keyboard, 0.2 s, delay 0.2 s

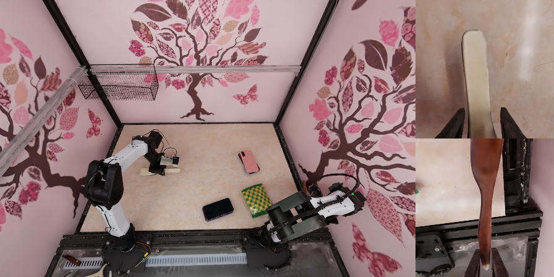R 461 792 196, 1 100 1, 99 -1 -12, 11. L -238 815 448, 21 98 -3, 1 -3 -100, 39. Camera 893, 0 77 64, 100 0 0

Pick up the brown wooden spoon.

R> a4 w25 q5 x11 L> a24 f9 s11 q1 x20
